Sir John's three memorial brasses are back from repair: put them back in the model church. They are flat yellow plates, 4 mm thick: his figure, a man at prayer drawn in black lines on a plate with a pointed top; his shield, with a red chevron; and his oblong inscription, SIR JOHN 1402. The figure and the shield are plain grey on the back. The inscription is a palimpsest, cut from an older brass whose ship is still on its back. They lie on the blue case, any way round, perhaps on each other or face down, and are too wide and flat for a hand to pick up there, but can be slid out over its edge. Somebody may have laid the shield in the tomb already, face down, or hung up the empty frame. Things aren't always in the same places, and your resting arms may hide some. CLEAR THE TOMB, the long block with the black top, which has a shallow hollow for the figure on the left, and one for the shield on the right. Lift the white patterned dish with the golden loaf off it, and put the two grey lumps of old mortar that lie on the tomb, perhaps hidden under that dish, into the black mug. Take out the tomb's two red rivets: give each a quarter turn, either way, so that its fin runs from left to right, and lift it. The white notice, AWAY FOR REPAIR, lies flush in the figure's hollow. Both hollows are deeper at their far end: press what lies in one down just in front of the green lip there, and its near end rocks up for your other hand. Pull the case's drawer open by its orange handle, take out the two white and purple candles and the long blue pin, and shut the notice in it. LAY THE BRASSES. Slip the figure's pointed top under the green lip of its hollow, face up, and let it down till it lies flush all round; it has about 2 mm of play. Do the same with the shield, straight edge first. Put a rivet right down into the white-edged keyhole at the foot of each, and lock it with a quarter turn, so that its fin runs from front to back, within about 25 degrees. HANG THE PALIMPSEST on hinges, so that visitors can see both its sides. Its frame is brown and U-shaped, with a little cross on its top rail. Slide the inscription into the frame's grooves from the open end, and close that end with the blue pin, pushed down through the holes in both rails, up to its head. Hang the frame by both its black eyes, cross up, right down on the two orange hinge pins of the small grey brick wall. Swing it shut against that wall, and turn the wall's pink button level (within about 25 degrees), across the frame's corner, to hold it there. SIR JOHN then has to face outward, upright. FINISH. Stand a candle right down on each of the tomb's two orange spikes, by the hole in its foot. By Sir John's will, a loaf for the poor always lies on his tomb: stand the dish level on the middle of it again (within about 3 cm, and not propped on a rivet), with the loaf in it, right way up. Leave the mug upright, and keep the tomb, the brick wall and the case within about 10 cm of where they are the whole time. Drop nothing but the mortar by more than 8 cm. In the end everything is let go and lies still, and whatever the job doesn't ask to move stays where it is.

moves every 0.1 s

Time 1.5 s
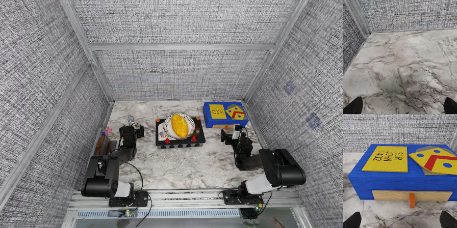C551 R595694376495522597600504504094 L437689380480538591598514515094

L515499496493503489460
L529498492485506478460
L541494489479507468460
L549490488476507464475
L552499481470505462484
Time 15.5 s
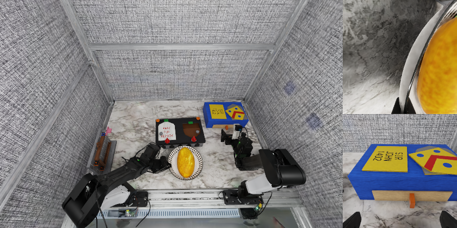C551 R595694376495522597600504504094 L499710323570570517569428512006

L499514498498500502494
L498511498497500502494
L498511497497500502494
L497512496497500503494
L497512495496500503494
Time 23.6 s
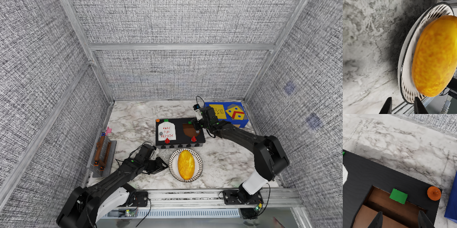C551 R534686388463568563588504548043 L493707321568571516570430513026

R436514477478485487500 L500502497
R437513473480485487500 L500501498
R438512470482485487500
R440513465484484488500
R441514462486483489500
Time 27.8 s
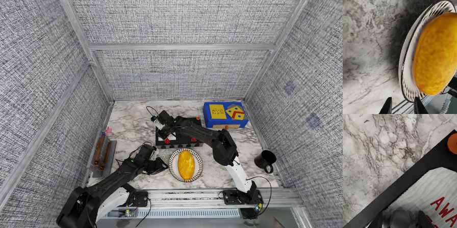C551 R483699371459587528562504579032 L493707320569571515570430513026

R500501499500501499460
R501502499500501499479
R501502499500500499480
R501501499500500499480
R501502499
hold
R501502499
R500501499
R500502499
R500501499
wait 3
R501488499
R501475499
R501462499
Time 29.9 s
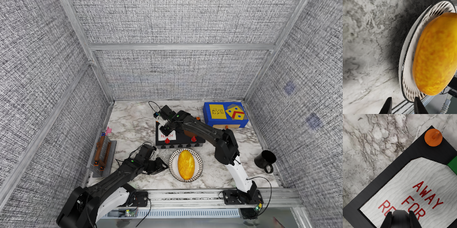C551 R490693372465590527565503576021 L493707320569571515570430513027

R542472510503509504490
R537465510505508506490
R536464512507509507490
R538469512506510506490
R542475509505510505490
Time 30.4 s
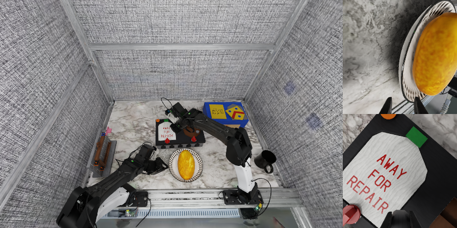C551 R507690375468590530573503568021 L493707320569571515570430513027

R533476509505508505490
R534476508505508505490
R535476506506509505490
R542477504505510505490
R535477505506509505490
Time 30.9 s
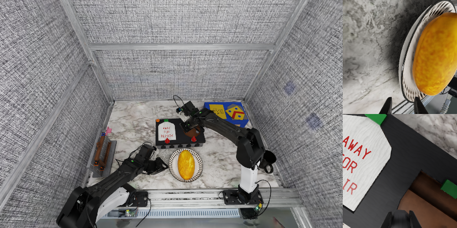C551 R523689377472590533580503559021 L493707320569571515570430513027

R535476505506508505490
R536478503506508505490
R543481501505509504490
R536480502505508504490
R535480501506508504490
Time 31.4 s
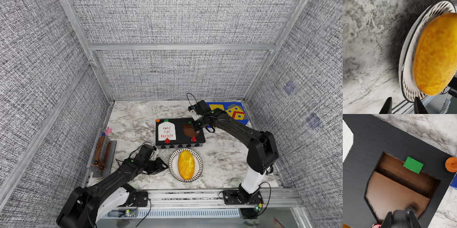C551 R538687378476590537587503550021 L493707320569571515570430513027

R535482498506508504490
R543484495505509503490
R535483498506507503490
R535483498506507503490
R536485495506507503490
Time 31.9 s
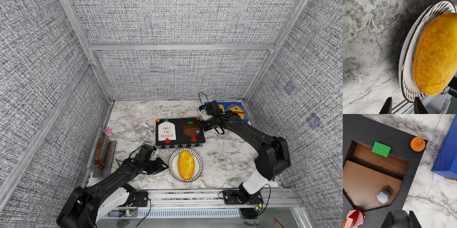C551 R553686376480589540592503539021 L493707320569571515570430513027

R542487493505508502490
R535486494505507502490
R533486493506506502490
R535489490505506502490
R542490487504508501490
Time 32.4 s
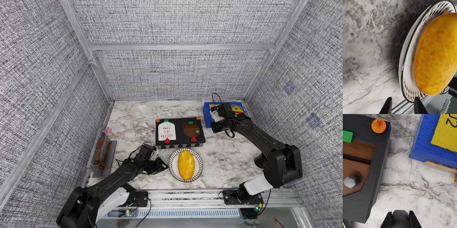C551 R569686374485589543596502528021 L493707320569571515570430513027

R534488491505506502490
R531489489505505502490
R533493485504505501490
R538494482503507501490
R531492486504506501490
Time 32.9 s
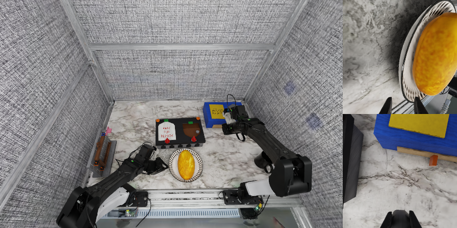C551 R585685370491588546599502515021 L493707320569571515570430513027

R529493484504505502490
R531495481503505502490
R537497478503507501490
R528495483503505501490
R526496481503505501490
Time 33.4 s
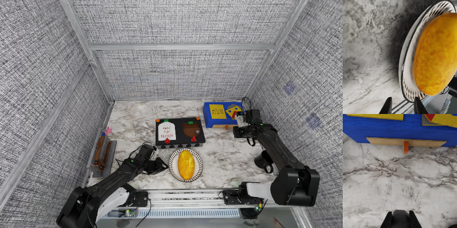C551 R599685364497588548600502503021 L493707320569571515570430513027

R528498479503505501490
R534499475502507501490
R526498479503505501490
R524498480503505501490
R525500477503505501490
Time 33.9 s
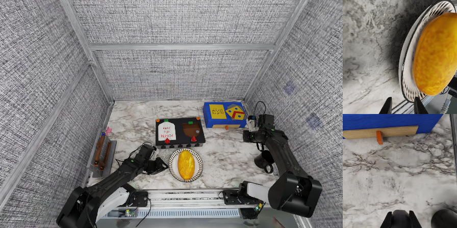C551 R613686357503588548600502490021 L493707320569571515570430513027

R530501474503507501490
R523499478503505500490
R521500479503505500490
R523501477503506501490
R527503473503508501490
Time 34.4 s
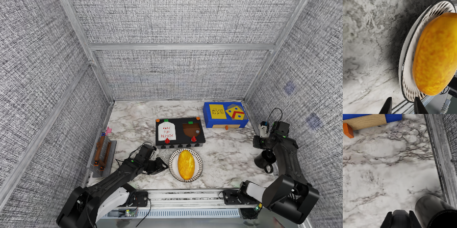C551 R627688348510588547597502476021 L493707320569571515570430513027

R522501478503506500490
R519502479503505500490
R519502479503505500490
R519503478503506500490
R517501481504505499490
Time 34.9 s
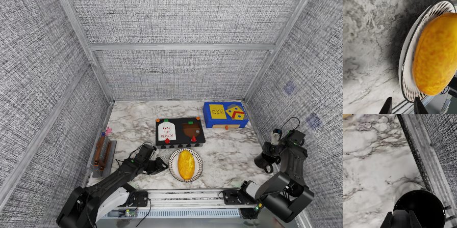C551 R638691338515589544592503462021 L493707320569571515570430513027

R511499488504502499490
R506502493505500498490
R503504497505499498490
R501506499505499498490
R502503500505499498490
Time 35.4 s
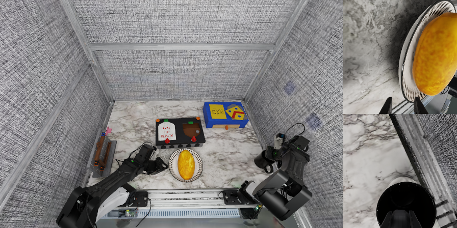C551 R641694334516589543591503459021 L493707320569571515570430513027

R504501501505499497490
R504502501505499498490
R503503501505499498490
R502504501504499499490
R500502502504499499490
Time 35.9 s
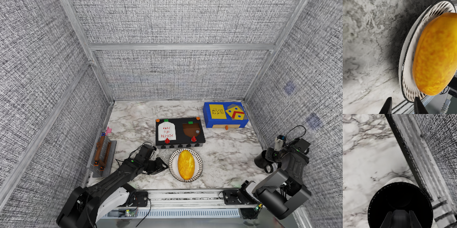C551 R643697333518589543590503457021 L493707320569571515570430513027

R500499503504499499490
R499498503504499498490
R499497503504499499490
R499498503504499499490
R499497502504499499490
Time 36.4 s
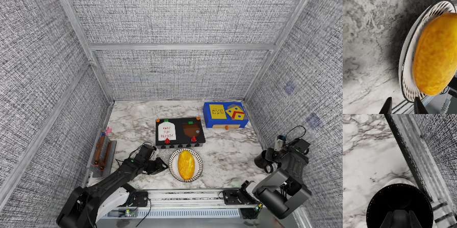C551 R643697333518588544590503457021 L493707320569571515570430513027

R498497502504499499490
R499496502503499499490
R500496502
R500498501
hold
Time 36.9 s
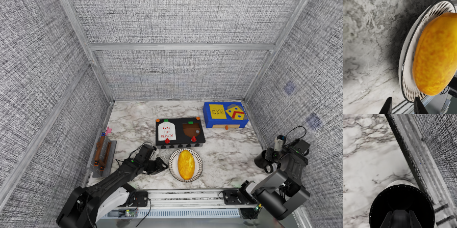C551 R643696334518587547591504458021 L493707320569571515570430513027

hold
hold
R500500500500500500516
R500500500500500500516
R500500500500500500514
hold
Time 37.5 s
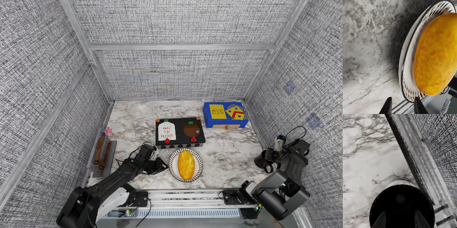C551 R643696334518587547591504458035 L493707320569571515570430513027

hold
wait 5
R500489499
R500478499
R488476510499504507505
R476479522498509513505
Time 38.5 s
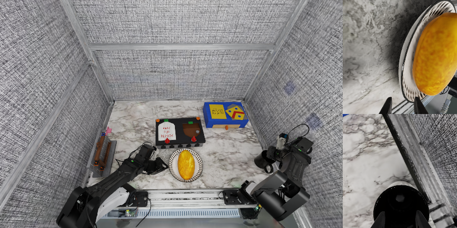C551 R642691336517586548591505458038 L493707320569571515570430513027

R461489530495514521505
R454497530491520526500
R451498529488525526500
R448496529486527524500
R446497529484528520500
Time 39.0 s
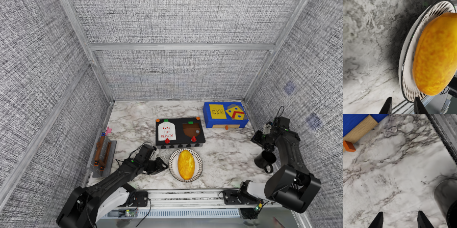C551 R621687352498592539581524446042 L493707320569571515570430513027

R446498527483529518500
R445500524482528514500
R445500522481527511500
R443501519482525507500
R443502518482524504500
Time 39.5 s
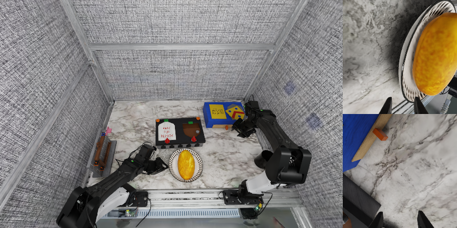C551 R594686365489597523563525426042 L493707320569571515570430513027

R443504514483522501500
R443504513483520499500
R443506509484518496500
R443507506485516494500
R443508502487513493500
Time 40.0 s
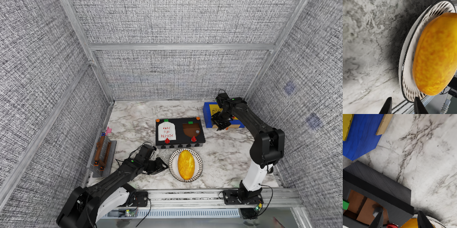C551 R566686373488599511551516416042 L493707320569571515570430513027

R443509500488511492500
R444510497490507491500
R444511495491504490500
R468511492492504490500
R491509491493505491500
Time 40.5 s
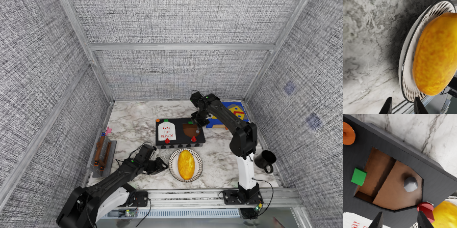C551 R539688374491599506552510415042 L493707320569571515570430513027

R510507490494505491500
R515505494496505492500
R512505496497504492500
R511505496497503493500
R509504497497502494500
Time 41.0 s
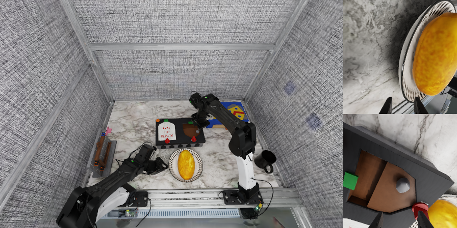C551 R542688372496600503548505413042 L493707320569571515570430513027

R506504498498501496500
R503504499
R501502500
hold
hold
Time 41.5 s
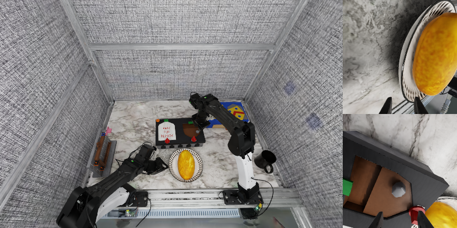C551 R543689372499600502548502412042 L493707320569571515570430513027

hold
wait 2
R500508502
R501514503
R502519504
R502519505
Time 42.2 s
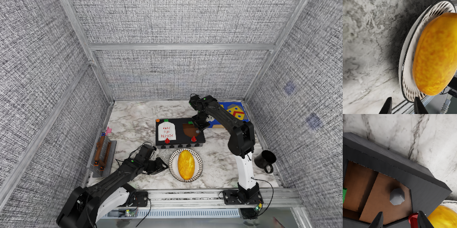C551 R544693372500600500547501412042 L493707320569571515570430513027

R501512505
R499511504
R499510503
R499511502
R499511502
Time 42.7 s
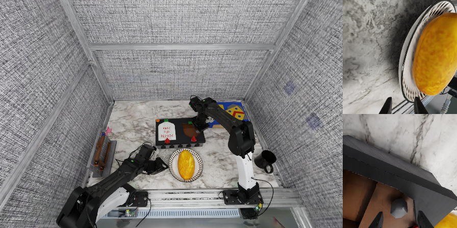C551 R544697373499600501547501412042 L493707320569571515570430513027

R499511502
R499509501
R499506501
R499504501
R500503501
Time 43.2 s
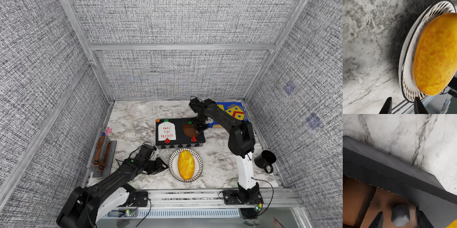C551 R544699373499600501547502412042 L493707320569571515570430513027

R500503500
hold
hold
R500498500
R500497500
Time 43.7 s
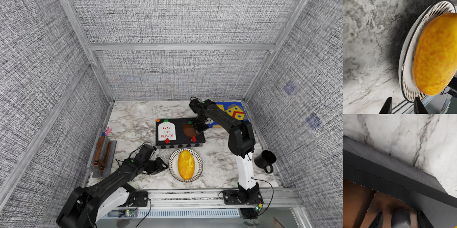C551 R544700373499600501548502412042 L493707320569571515570430513027

R499497499
R499497499
R500497499
R500497499
R500497499
R500497499
R499497499
R500497500
R500497500
R500498500
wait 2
R500500500500500500460
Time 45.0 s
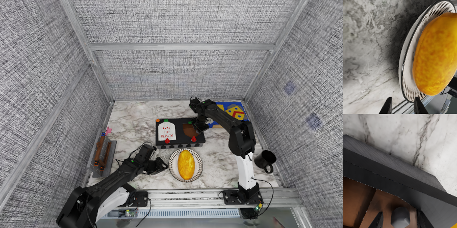C551 R544700373498600502548502412031 L493707320569571515570430513027

R500500500500500500460
R500500500500500500480
R500500500500500500481
R500500500500500500481
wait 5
R500487500 L514490518501497512500
R500474499 L527479535501494525500
R500461500 L541469551505491533500
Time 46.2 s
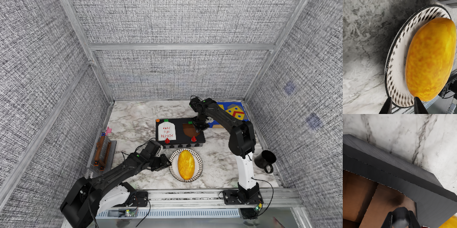C551 R543695374498600503548503412020 L500702326560578515578438511027

R501457499 L539472557508487538500
R518472495500495500490 L531481551511486540500
R536489491500491500490 L526485547513487542500
R551500490502487501490 L526488544516490540500
R552498496508484503490 L527489542518493539500
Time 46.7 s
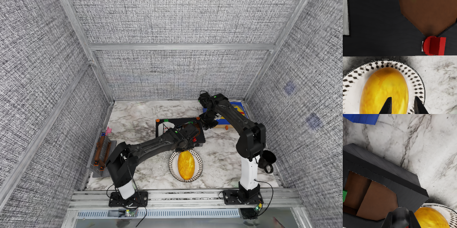C551 R556686371496600503552505415020 L525690348524591532595471510027

R552495501514481504490 L529488538520497533500
R552495502516478504490 L532488536521500529500
R555497500518477502490 L513494523515500522500
R556498499519476500490 L495499512509499517500
R556499495519476497490 L481504504504499514500
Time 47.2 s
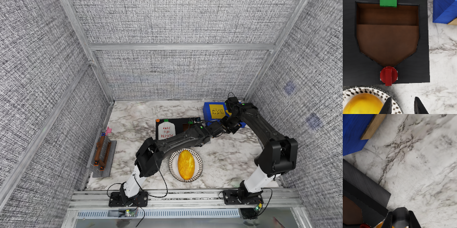C551 R582685365491598516567518428020 L539686357506587549599490505027

R556498495519476495490 L483503503502498511500
R556500492518477492490 L488502503502499508500
R556501489518478490490 L490503503501499507500
R554502486517479488490 L493503503501499506500
R554502484516480486490 L496503502501500504500
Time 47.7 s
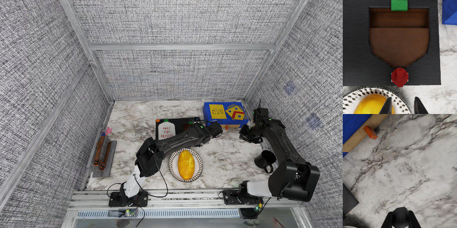C551 R608686354495594532580523445020 L536686358500586550600497506027

R554502482514482484490 L498504501
R554504480513483483490 L499503500
R553505477510485482490 L499503500
R553506475509487481490 L500503499
R551507474506490482490 L500503499
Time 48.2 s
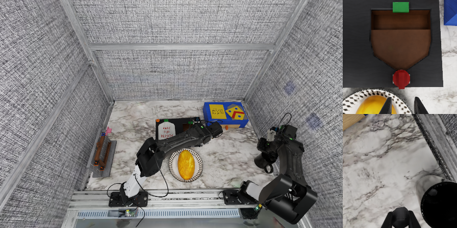C551 R630689339509590542587513453020 L536686358499586551600498506027

R551508473505493483490 L500503499
R538516484504494487490 L500503499
R526524494504494490490 L500503499
R513518506504493494490 L500502500
R510506511505494495490
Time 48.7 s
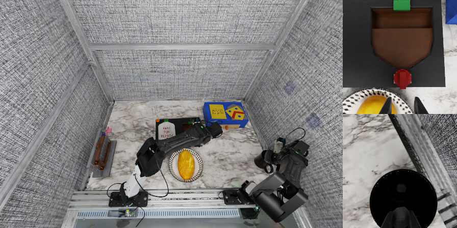C551 R641697330517589542589504455020 L535686358498586551600499506027

R511496514505496496490
R508497512505497497490
R506498511504498498490
R506498510504498499490
R504499508503498499490
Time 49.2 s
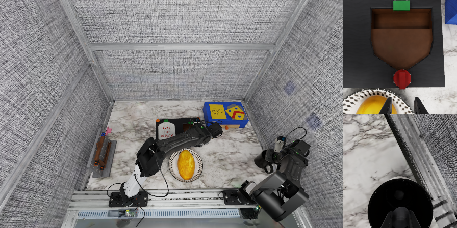C551 R642696332519587545590503457020 L536686358498586551600499506027

R503500506
R502499503
hold
hold
hold
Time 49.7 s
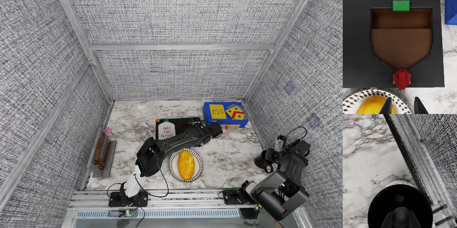C551 R643696333519586547591503458020 L536686358498586551600499506027

hold
R499500499499501501517
R499500499499501501517
R499500499499501501515
hold
hold
